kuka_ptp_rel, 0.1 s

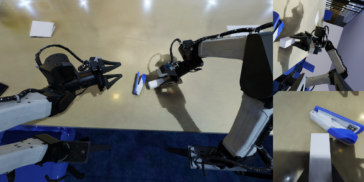R joints 13 124 79 -51 -50 -103, 327 -104 35, -24 73 -64, 93 36 6, 31. L joints -21 77 25 39 43 -98, 288 81 187, 44 -89 -16, 33 -1 95, 49. Camera 38 -5 556, 41 4 -91, 4 -100 -2

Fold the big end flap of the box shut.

R: PTP_REL {A1 0.08, A2 0.04, A3 0.02, A4 0.14, A5 0.01, A6 0.13}
R: GRIP(20.2)
L: GRIP(49.6)
